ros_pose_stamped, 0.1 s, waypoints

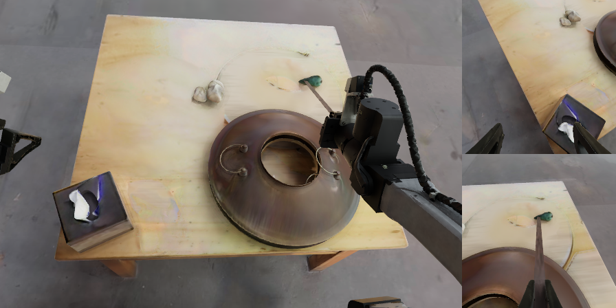R 409 -299 167, 88 -7 -47, -8 -100 0, 11. L 305 290 250, 62 -33 -71, -47 -88 0, 69. Camera 3 -1 704, 50 -10 -86, -5 -99 9
right_pose: {position: {x: 0.4092, y: -0.2990, z: 0.1673}, orientation: {x: 0.857, y: -0.035, z: 0.513, w: 0.022}}
right_gripper: {position: 0.0114}
left_pose: {position: {x: 0.3052, y: 0.2900, z: 0.2498}, orientation: {x: 0.897, y: -0.222, z: 0.370, w: 0.094}}
left_gripper: {position: 0.0692}

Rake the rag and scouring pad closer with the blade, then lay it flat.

right_pose: {position: {x: 0.4011, y: -0.2998, z: 0.1582}, orientation: {x: 0.857, y: -0.030, z: 0.513, w: 0.021}}
right_gripper: {position: 0.0000}
left_pose: {position: {x: 0.3052, y: 0.2905, z: 0.2493}, orientation: {x: 0.896, y: -0.226, z: 0.371, w: 0.098}}
left_gripper: {position: 0.0702}
